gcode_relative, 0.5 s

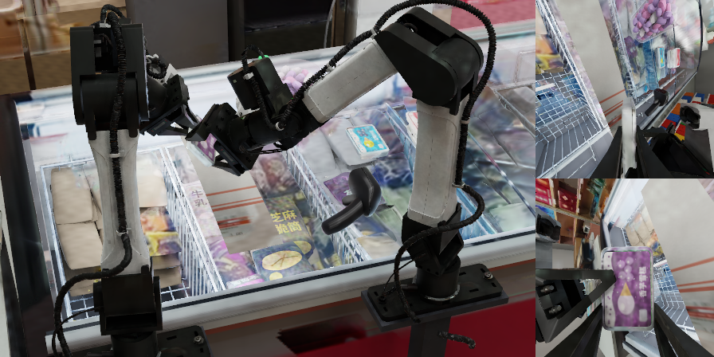R 346 42 537, 64 51 -57, -22 -59 -78, 60. L 393 51 552, 13 -66 -74, -26 -74 62, 15. Camera -874 312 1351, 78 -25 -58, -30 -95 0

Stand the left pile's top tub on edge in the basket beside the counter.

T1 G91 G1 X-0.2 Y-0.2 Z-0.5 A-0.2 B-0.4 C0.0 S86.0
T2 G91 G1 X0.6 Y0.3 Z0.1 A0.1 B-0.1 C0.1 S12.0
